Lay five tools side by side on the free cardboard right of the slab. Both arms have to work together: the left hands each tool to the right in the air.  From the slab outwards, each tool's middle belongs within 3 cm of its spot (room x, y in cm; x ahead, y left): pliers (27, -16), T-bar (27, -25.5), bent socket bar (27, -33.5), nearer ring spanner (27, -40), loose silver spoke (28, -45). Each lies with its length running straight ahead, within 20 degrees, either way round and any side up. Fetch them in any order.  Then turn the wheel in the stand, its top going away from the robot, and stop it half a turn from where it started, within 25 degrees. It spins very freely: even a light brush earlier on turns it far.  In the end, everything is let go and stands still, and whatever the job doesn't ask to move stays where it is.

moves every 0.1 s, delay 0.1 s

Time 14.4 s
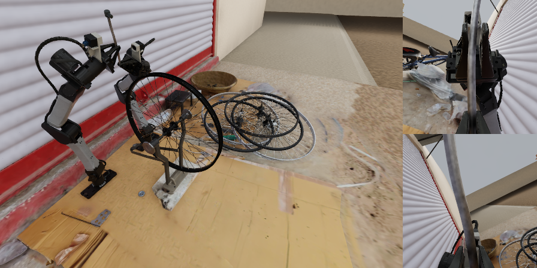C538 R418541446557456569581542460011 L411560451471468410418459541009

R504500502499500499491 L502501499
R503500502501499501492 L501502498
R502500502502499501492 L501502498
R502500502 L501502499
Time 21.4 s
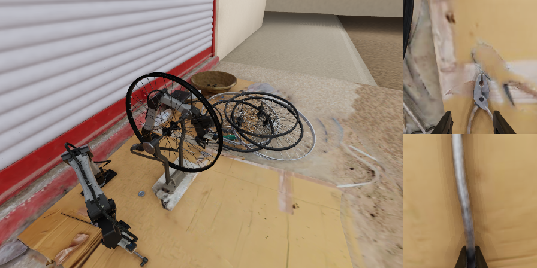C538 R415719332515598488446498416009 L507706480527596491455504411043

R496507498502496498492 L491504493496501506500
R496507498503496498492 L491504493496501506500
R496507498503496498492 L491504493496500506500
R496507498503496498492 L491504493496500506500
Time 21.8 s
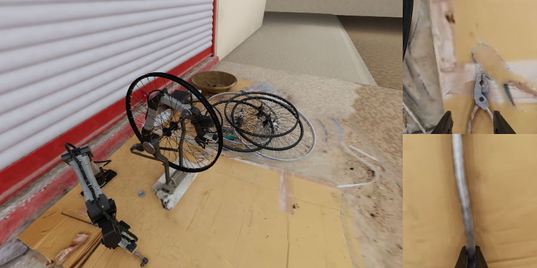C538 R415719332515598488446498416009 L507706480527596491455504411043

R496507498503496498492 L491504493496500506500
R496507498503496498492 L492504493496500506500
R496507498503496498492 L492504493496500506500
R496507498503496498492 L492504494496500506500
R497506499502497499492 L492504494496500506500
R498505501 L492504493496500506500
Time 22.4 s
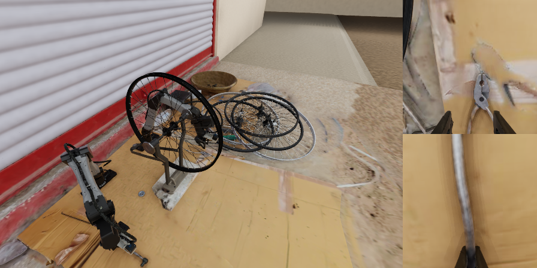C538 R414720331518598490448500414009 L507706480527596491455504411043

R498504502 L491504493496500506500
R498504502 L491504493496500506500
R498504502 L492504493496500506500
R498504502 L492504493496500506500
R498504502 L492504494496500506500
R498504502 L492504494496500506500
R498504502 L491504493496500506500
R498504503 L491504493496500506500
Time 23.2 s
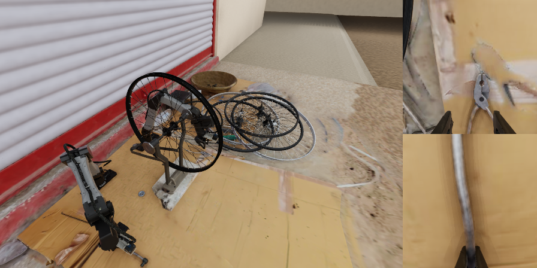C538 R414720331518598489449500414009 L507706480527596491455504411043

R499503503 L492504493496500506500
R499503503 L492504494496500506500
R498504504 L490512492496500506506
R496505505 L489520491496500506506
R496505505 L488532489496500506506
R497504505 L487542488496500506500
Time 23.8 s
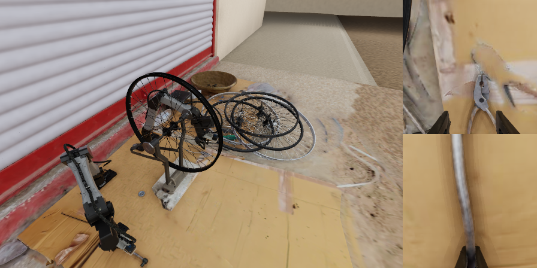C538 R414721331518598489449500414009 L506708480527596491455504411050

R497504505 L490543487496499506500
R497504505 L493539488496499505500
R497504505502500501516 L496530490496498504500
R497504505502500501516 L496523491496498503500
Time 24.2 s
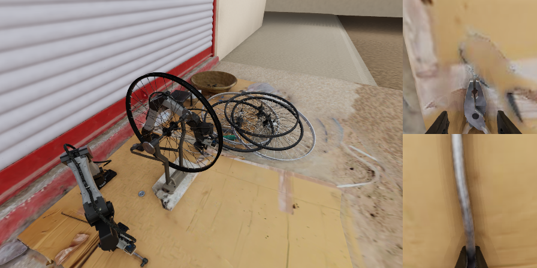C538 R414721331518598490449500414010 L505719478525596491453504412051

R497503504502500501513 L495517493496498504500
R497502501 L493513493496498505500
R497502501 L491512493496498505500
R497502501 L490511494496498506500
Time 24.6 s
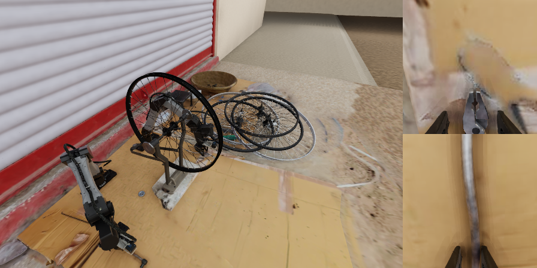C538 R415721332519598490450501414023 L506720478527596491453505412051

R497502501 L492509497496498506500
R497502501 L495505500496498506500
R497502501 L494505499496498507460
R498502501 L494505497496499506460
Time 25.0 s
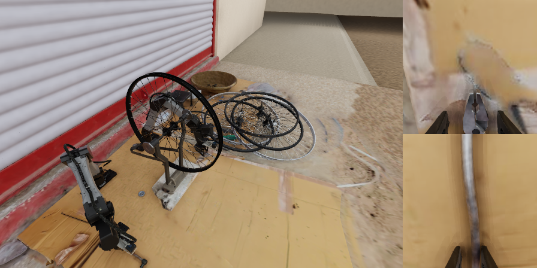C538 R415721332519598491450501414023 L507720478528596491453505412033

R497502501 L493506497496498507467
R498502501 L493506497496498506476
R498502501 L493506497496498506476
R497502501 L493506497496499506476
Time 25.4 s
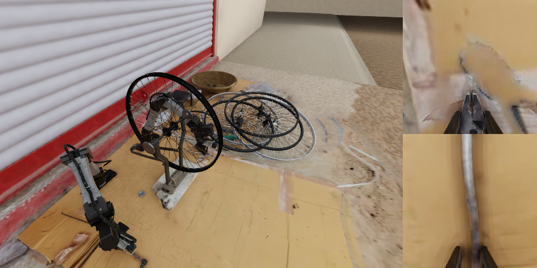C538 R415721332519598491450501414023 L507720478528596491453505412026

R497496501 L492500497496499506490
R498491501 L492493497496499506490
R498479500 L487481503495499506490
R499467500 L483467509495499506490
R501455498 L478458518494499504490
R504447496497500497500 L474451523494499502490
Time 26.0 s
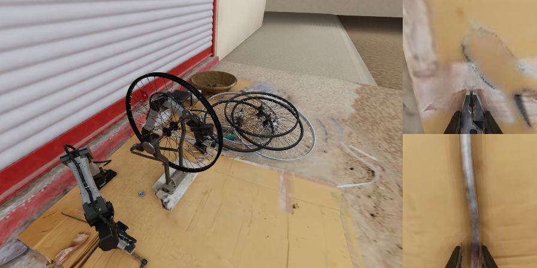C538 R413718332514599494449502414023 L503717482523597493454504411026

R504449497496500496500 L475456518493500501490
R503453499496500496500 L473469512494501503490
R503460500496500496500 L477485502494502505490
R505463498495500495500 L481494496494502506490
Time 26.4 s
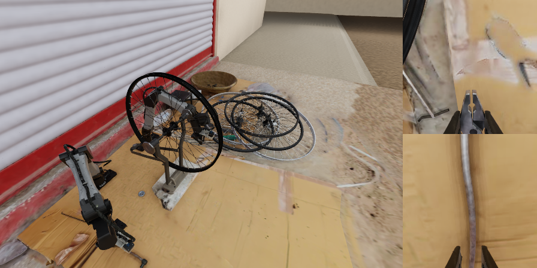C538 R412712333512599496449503414023 L500706489527596493455506411026

R506466496494500494500 L487498491494501505490
R507468495493500494500 L493499488494500504490
R507468494493500493500 L494499488494499503490
R508468494493500493500 L494499489494499503490
